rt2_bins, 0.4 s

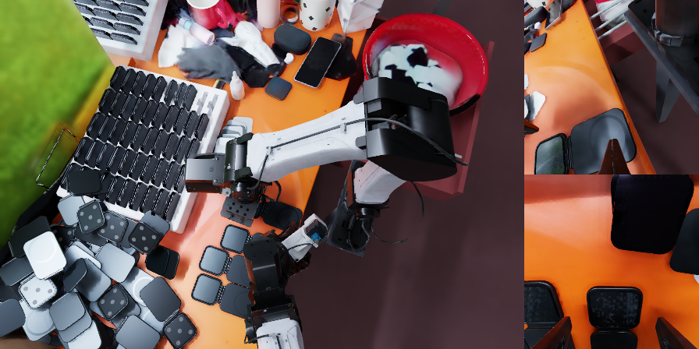R 235 -138 32, 0 1 -100, -1 -100 -1, 77. L 125 -117 36, -2 -81 -59, -89 29 -36, 0. Camera 146 7 770, 11 -28 -96, -93 -36 0

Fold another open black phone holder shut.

0 135 128 119 129 121 131 46 128 128 124 128 127 133 255
